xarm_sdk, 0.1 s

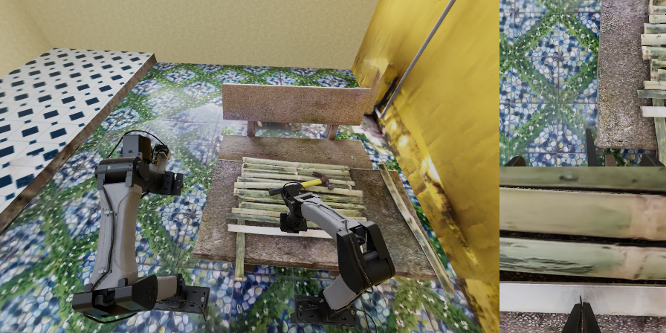R 268 -144 39, 4 1 -100, 0 -100 -1, 3. L 277 304 305, 46 0 -89, 1 -100 1, 92. Camera -77 17 859, 64 3 -77, 7 -100 2
right.set_servo_cartesian([267.9, -143.7, 39.1, -179.3, -2.1, -0.1])
right.set_gripper_position(25)
left.set_servo_cartesian([276.9, 304.4, 304.6, 179.4, -27.2, 1.0])
left.set_gripper_position(850)

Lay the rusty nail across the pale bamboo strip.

right.set_servo_cartesian([256.7, -147.3, 38.3, -179.9, 0.6, 0.0])
right.set_gripper_position(0)
